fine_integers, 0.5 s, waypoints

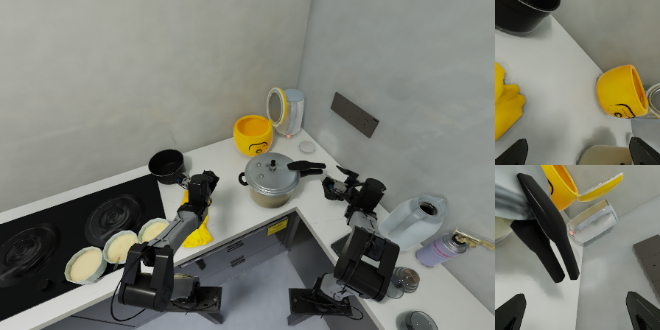R 407 -314 207, 92 34 -21, 36 -48 80, 92. L 406 210 173, 89 9 -45, 43 -51 75, 92. Camera -128 5 893, 66 3 -75, 2 -100 -2
40679,-31359,20694,17373,13386,16962,9220,40601,20987,17346,20035,12196,13063,9153

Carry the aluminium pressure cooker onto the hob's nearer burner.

45622,-32630,15117,9546,17367,18330,9220,36172,7060,15197,13644,13090,13161,9219
